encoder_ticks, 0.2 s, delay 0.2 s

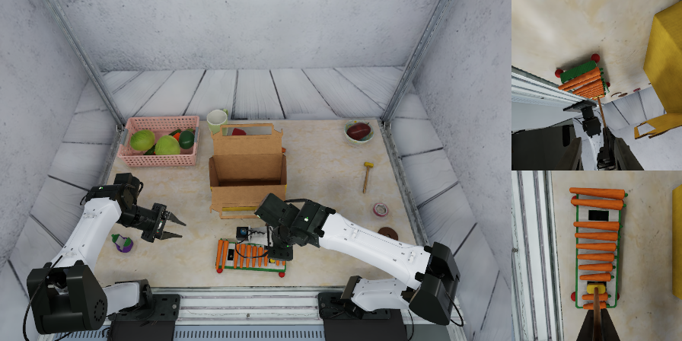R joints 58 73 61 -58 -7 -29, 130 -58 162, 8 35 -93, 100 -5 6, 6. L joints 4 72 51 -73 46 -59, 182 195 160, 0 -72 -70, 91 -29 30, 30. Camera -140 -36 950, 55 1 -83, 0 -100 -2
2709,2874,2737,1391,1967,1720,6,2095,2863,2630,1212,2569,1373,30

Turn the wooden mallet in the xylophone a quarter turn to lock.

2636,2850,2692,1430,1889,1678,0,2095,2863,2630,1212,2569,1373,30
